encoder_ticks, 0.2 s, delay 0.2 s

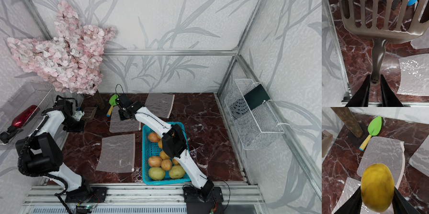R joints 48 139 135 -50 5 24, 422 138 146, 46 38 -80, 42 -89 -18, 52. L joints 18 97 76 -59 2 19, 328 407 112, 17 2 -99, -1 -100 -2, 20. Camera -121 -78 894, 63 -1 -78, 0 -100 1
2592,3628,3582,1480,2104,2321,52,2258,3155,2908,1381,2070,2267,20

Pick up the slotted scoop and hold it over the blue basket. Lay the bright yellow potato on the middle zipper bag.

2582,3741,3662,1553,2084,2291,47,2243,3132,2909,1376,2081,2256,14
